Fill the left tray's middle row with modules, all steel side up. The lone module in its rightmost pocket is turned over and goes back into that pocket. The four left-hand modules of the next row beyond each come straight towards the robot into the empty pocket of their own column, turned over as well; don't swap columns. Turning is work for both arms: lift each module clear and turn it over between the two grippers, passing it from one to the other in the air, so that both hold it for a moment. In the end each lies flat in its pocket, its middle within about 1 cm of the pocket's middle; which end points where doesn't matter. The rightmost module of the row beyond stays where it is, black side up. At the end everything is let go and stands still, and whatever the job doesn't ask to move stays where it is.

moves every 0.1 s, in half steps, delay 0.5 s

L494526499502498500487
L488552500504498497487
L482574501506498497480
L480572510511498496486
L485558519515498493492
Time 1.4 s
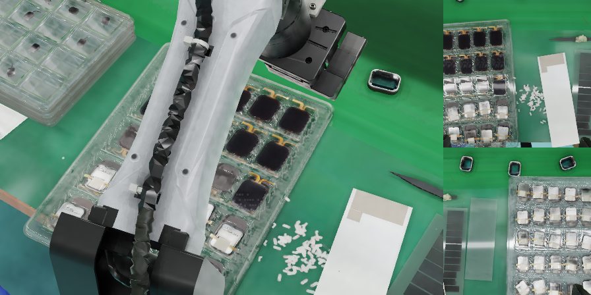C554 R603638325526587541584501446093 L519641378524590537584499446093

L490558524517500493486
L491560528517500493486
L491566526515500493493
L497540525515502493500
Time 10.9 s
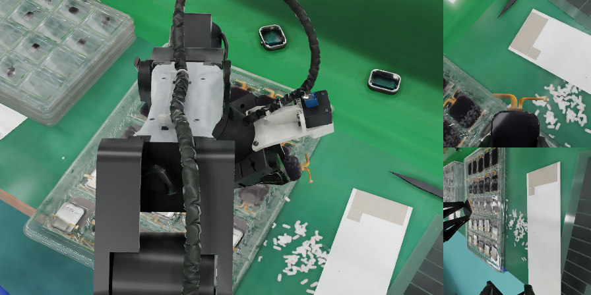C554 R559679345448556564556579476024 L519689379558580513509510401033

R450494544525492534500 L524484457493538495490
R462480544526492530500 L520484457493536495490
R466472537525492526500 L519486460491532496490
R471470530525492522500 L515486462491528496490
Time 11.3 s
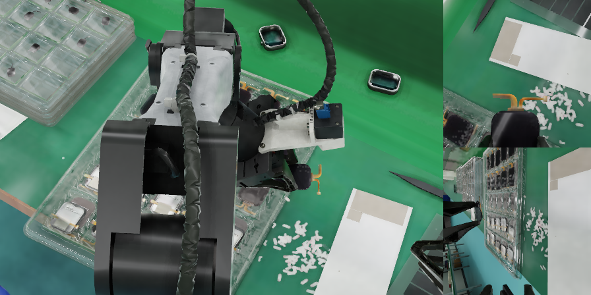C554 R550685350437542565542589483024 L522688376559581502489511401033

R476472521521492516500 L512486465491522496490
R478476514520492517500 L510488467491522496490
R478478512518492517500 L510488467491522498490
R477482509516492519500 L510488469491524498490
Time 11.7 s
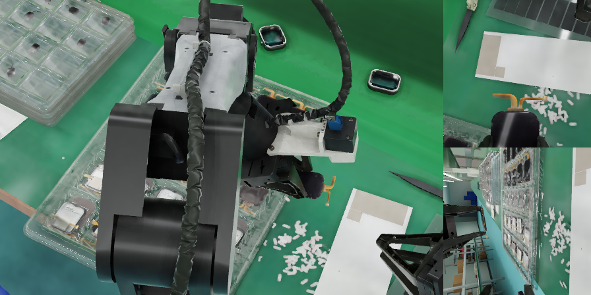C554 R542689355429527565527596489024 L525688372558581492470511405033

R475482509516490521500 L510488467491526498490
R479478506518492519500 L508488468492524500490
R482474503517492513500 L504490469490518500490
R487472498516494507500 L501490471490512500490
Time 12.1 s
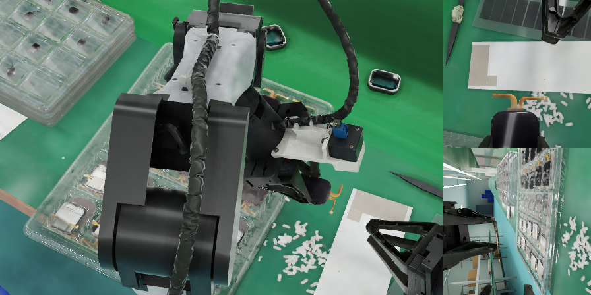C554 R540688359426517565518598495024 L527687371557581486461512409033

R491474496513496502500 L497490476490506500490
R491486496506496501500 L498492478490504500490
R491496496 L498490480490504500490
R491498496 L498490480490504500490
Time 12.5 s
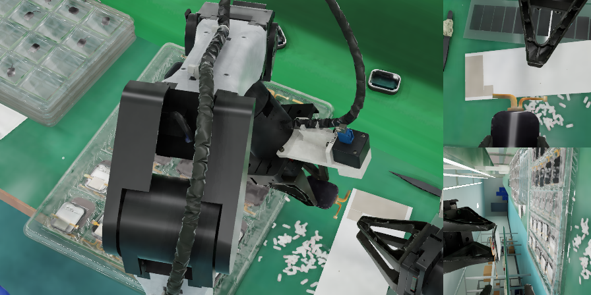C554 R538689360424509564510600498024 L529687369555581481452512413033

R493498495 L498492480490502500490
R497500496 L499494484492502500490
L500498488
L501498494
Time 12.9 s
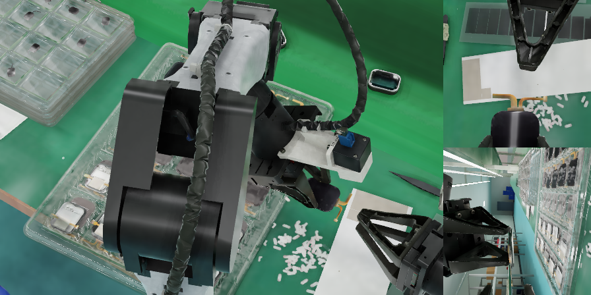C554 R538686360423505564509600503024 L528687369555581480451512414033

hold
hold
hold
hold
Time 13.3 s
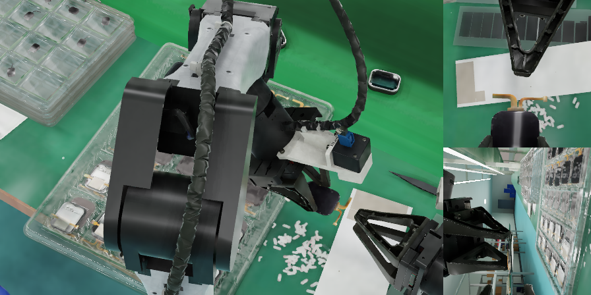C554 R537686360423504563509600504024 L528686367554581476450509414033

hold
hold
L510498500502502498490
L518498499502506500490
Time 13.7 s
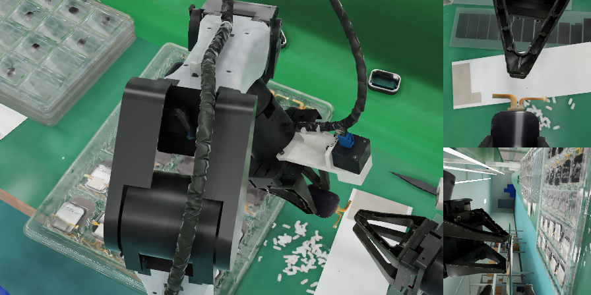C554 R537686360423504563509600504024 L528686366554580476449508414033

L525498493502510500490
L527498491502512500490
L519500492500508500490
L515500493500506500490
L513500491500504500490
L514500489500506500490
L513500491
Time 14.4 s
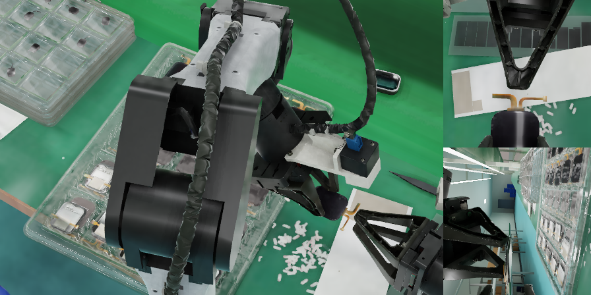C554 R537686360423504563509600504024 L531685364553580473445509417033

L513500491500504500490
L513500491500506500490
L511500492
L507500495
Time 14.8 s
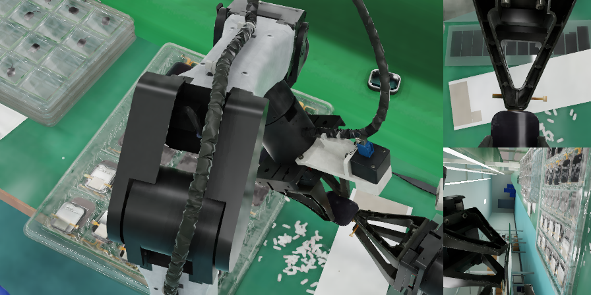C554 R537686360423505563509600503024 L534686363552580470441508420033

hold
hold
hold
R500500500502500500476
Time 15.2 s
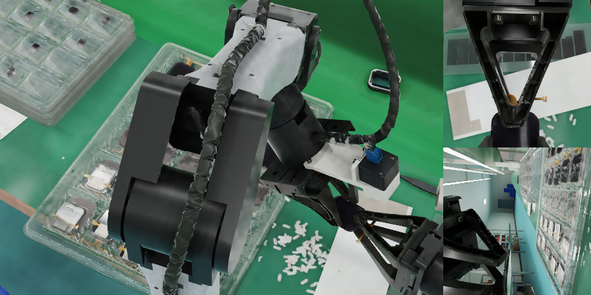C554 R537686360423505563509600503024 L536685361551580468438508422033

R500500500502500500476 L500500502
R500500500502500500492
L502500502
L500500502
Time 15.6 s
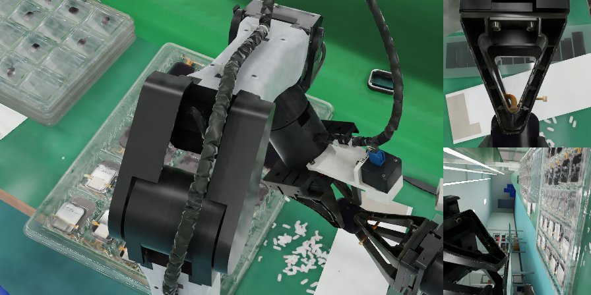C554 R537686360423505563509600503024 L536685361551580468437508422033

hold
hold
hold
hold
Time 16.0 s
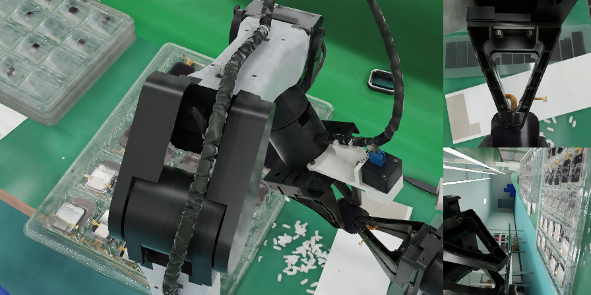C554 R537686360422505563509600504002 L536686361550580468437508422033

hold
L500500502500498500519
L498500502500498500519
R500498500530498476499 L490500510502494500514
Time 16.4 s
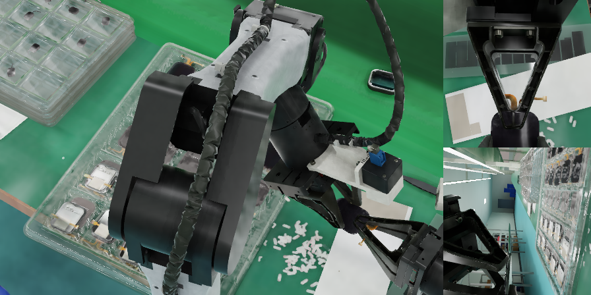C554 R537686360423504563509600504002 L536686361550580468437508422033

R500498500561498449499 L478500514502492500500
R500498500593496425499 L471502518500488502500
R500500500615494408499 L467502521500486502500
R500498502627494398499 L469502518500488502500
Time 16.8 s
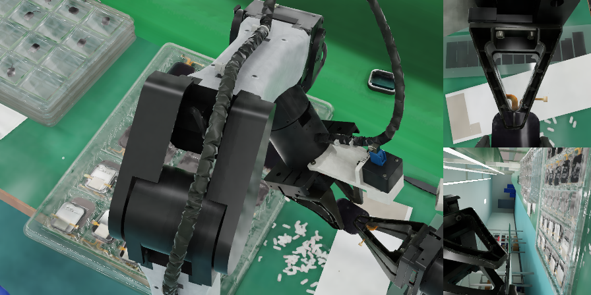C554 R537686360423504563509600504002 L536685361551580468438508422050

R500498502632494393499 L467502519500486502500
R500498502634494392499 L476502511500492502500
R500498502636494390499 L485502505
R500500502636494390499 L492502500
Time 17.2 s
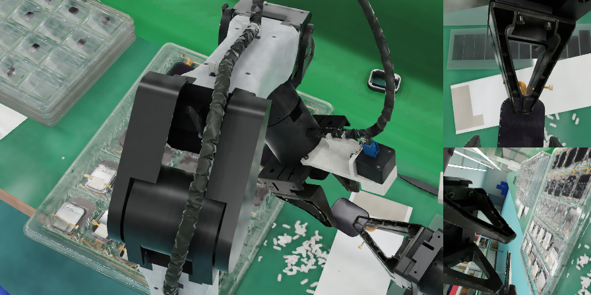C554 R537686360423504563534587536002 L534685364553580472444509418051

R500500502636494390499 L493502497
R500500502636494390499 L493502497
R500500502636494390499 L493502497
R500502502634494390499 L502502491500506502500
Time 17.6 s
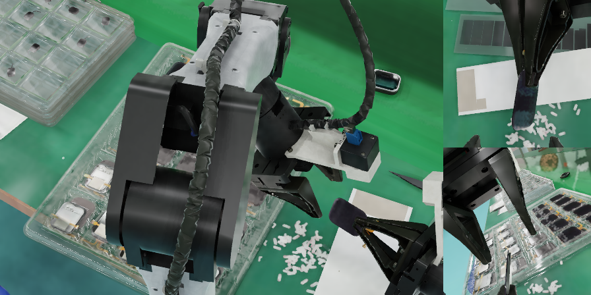C554 R537686360423504563563513576002 L530685367555580475449509414051

R500502500634494390499 L511504484500512502500
R500502500614496406499 L520504478500514502500
R500502502591496425499 L524504475500516502500
R500504502569496444499 L522504477500514502500
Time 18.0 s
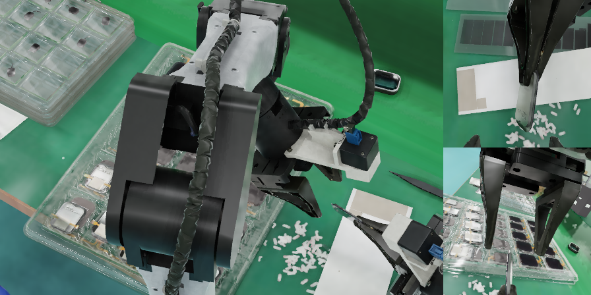C554 R537686360423504563546435560002 L530685367555580475449509414051

R500504500552498455499 L517506480500510502500
R500506500531498472499 L513506483500510502500
R500504500517498484499 L513506483500510502500
R500504502507500493499 L515504485500510502500
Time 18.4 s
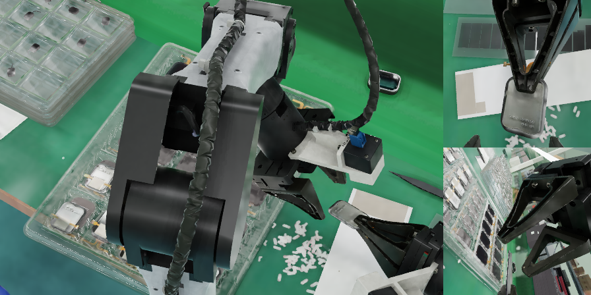C554 R537685360423503563511402518002 L533685365554580473445509417051

R500504500 L513504485500510502500
R500504502 L508504490500508502500
R500506502 L505504493
R500506502 L503504495
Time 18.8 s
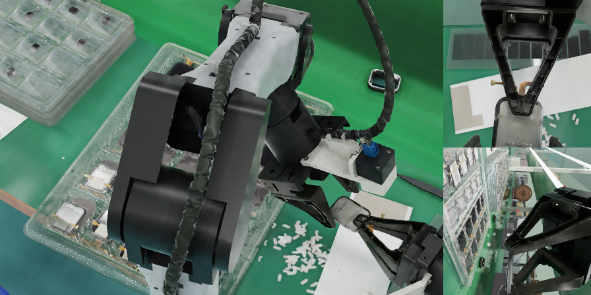C554 R537685360423503563492400495002 L535686362552580470441509420051

R500504502 L501504496
R500504502 L502504498
L502504498
L502504498
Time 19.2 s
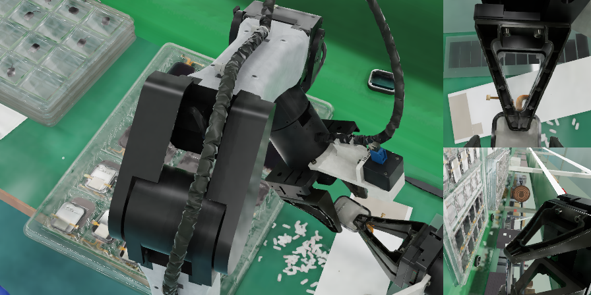C554 R537685360423503563491401494002 L536686361552580469439509421051

L500504498
L498504500
L498504500
L498504500
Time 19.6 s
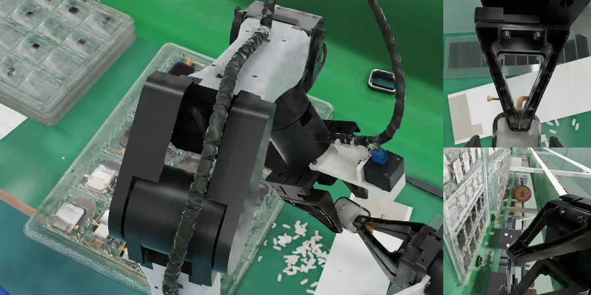C554 R537686360423504563491400495002 L537686361552580468439509422051

hold
hold
hold
hold
hold
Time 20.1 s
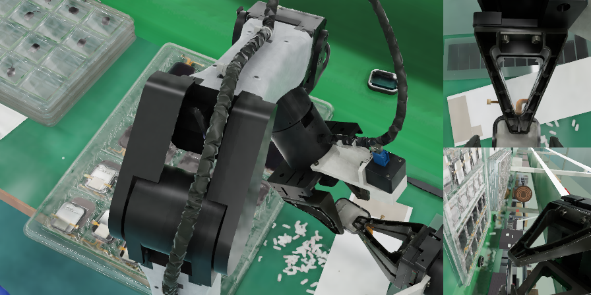C554 R537686360423504563491400496002 L537686361551580468438509422051

hold
L500502500500500500474
L500506500500500500474
L500506500500498500485
L500504500500498500492
R500498500500500500523 L500504500500500500492
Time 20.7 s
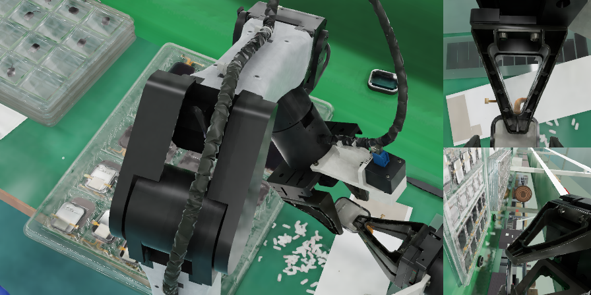C554 R537686360423504563491400496002 L537686361551580468438508422045

R500498498500500500523 L500504500500500500492
R500498500500500500516 L496504503500496500490
L491502508500494500490
L477500519500486500490
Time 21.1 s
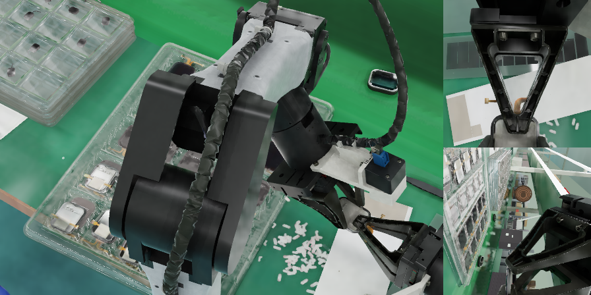C554 R537686360423504563491400496005 L537686361551580468438508422033

L467498529500480500490
L462498534500466498490
L463496532500458498490
L467494529499452496490
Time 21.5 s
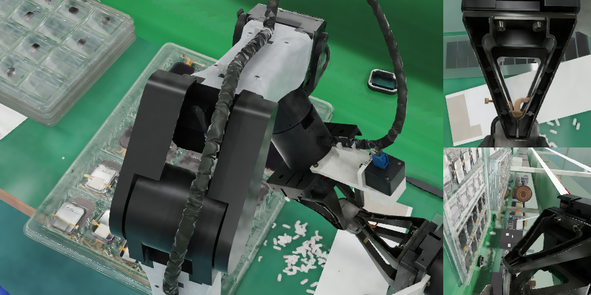C554 R537686360423504563491400496023 L537687361551580468438509422033

L472486532501446496490
L475484538503444493490
L475486538500442492490
L475488541502442489490
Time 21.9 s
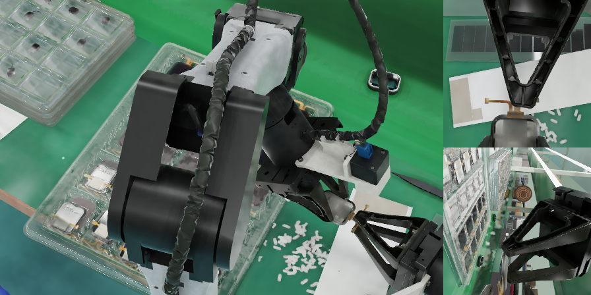C554 R537686360423504563491400496023 L531689365554580474448507415033

L475490541502442489490
L478490543502442491490
L478488545504442491490
L477488547504442491490
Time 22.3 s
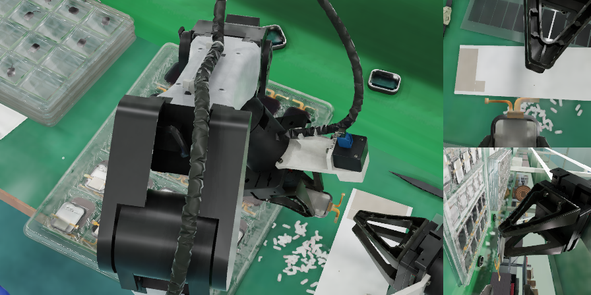C554 R537686360423504563491400496023 L525690369558581490475507403033

L473492550504440491490
L471494550504440491490
L469498551505440493490
L470498553507438495490
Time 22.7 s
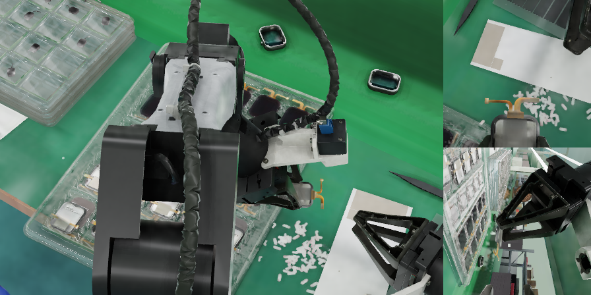C554 R537686360423504563491400496023 L522691373560580504498506400033

L468500555507438497490
L468502557507438497490
L467502559509438496490
L468504557510436498490
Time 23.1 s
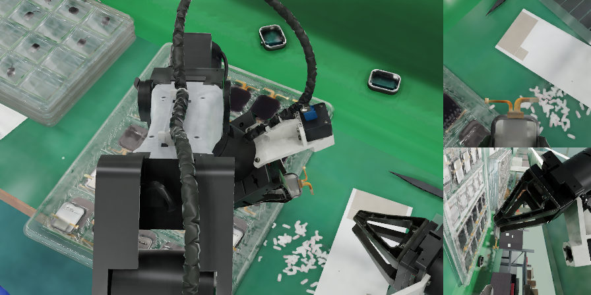C554 R537686360423504563491400496023 L518693376559579518525503403033

L470504557512436498490
L474504556514436497490
L478506555514436497490
L482504552516438497490
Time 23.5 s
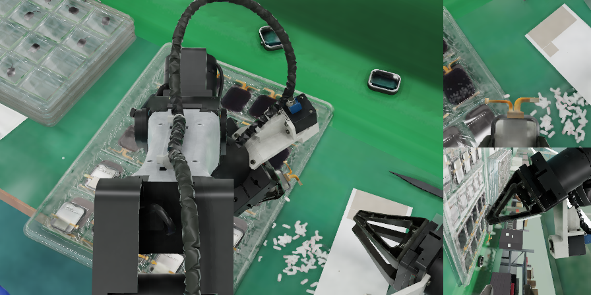C554 R537686360423504563491400496023 L514698380551580532553501415033

L484498552516442497490
L484492552518450497490
L484488546516464497490
L487492537512476498490
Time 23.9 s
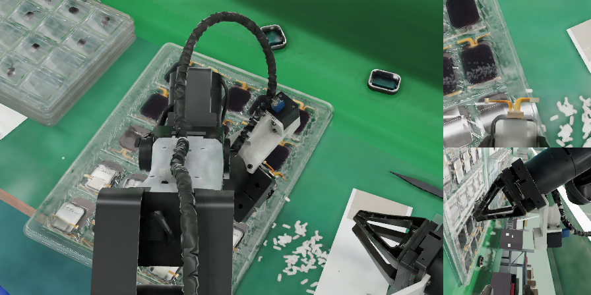C554 R537686360423504563491400496023 L512703383541581542572500430033

L489494529508484498490
L492498522506490499490
L496498519504492501490
L496494519506494501490
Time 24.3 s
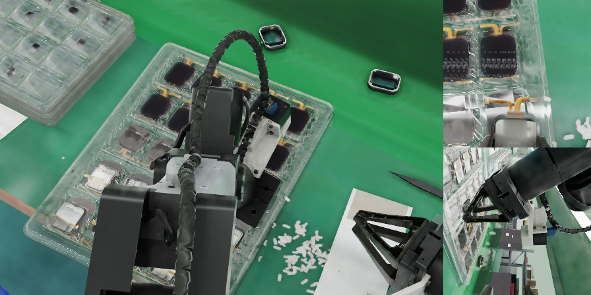C554 R537686360423504563491400496023 L511707385530581550585501447033

L496488521508494500490
L496484523510494500490
L496482523512494500490
L498482523512496500490
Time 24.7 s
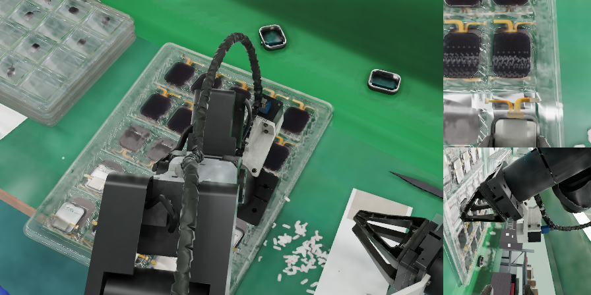C554 R537686360423504563491400496023 L510709386528582549587500451033

L498482523512496498490
L498484521510496498490
L499486515508496498490
L498490511
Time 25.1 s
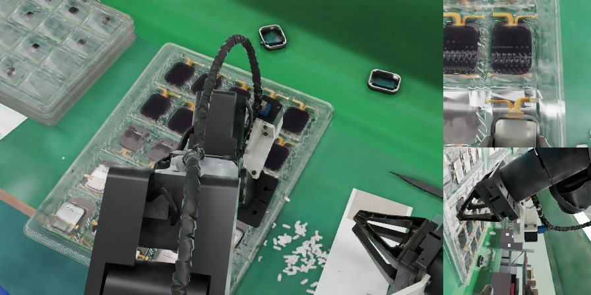C554 R537686360423504563491400496023 L510710385527583549587500451033

L499492506
L499494504
L500496502
L500496502
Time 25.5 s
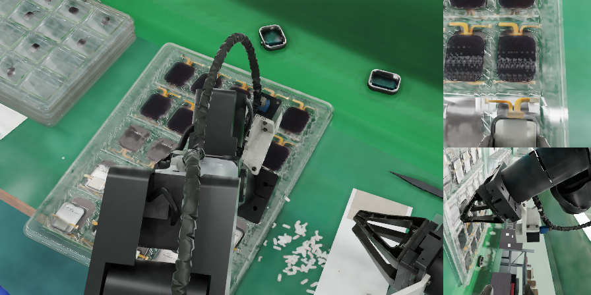C554 R537686360423504563491400496023 L510709388527581552588501453033

hold
hold
L499510496496502501490
L497522493490500502490
